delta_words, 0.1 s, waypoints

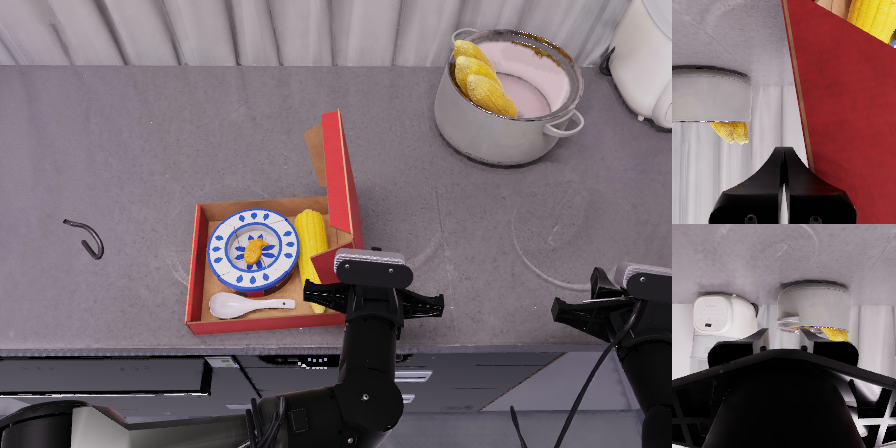R 340 518 235, 19 45 87, -98 6 18, 27. L 53 540 277, 11 37 92, -99 0 12, 0. Camera 711, 0 85 52, 100 0 0

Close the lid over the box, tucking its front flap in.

R left 1 up 9 away 11 tipaway 4 tipleft 3 open 1 L left 31 down 7 near 4 tipnear 4 ccw 1
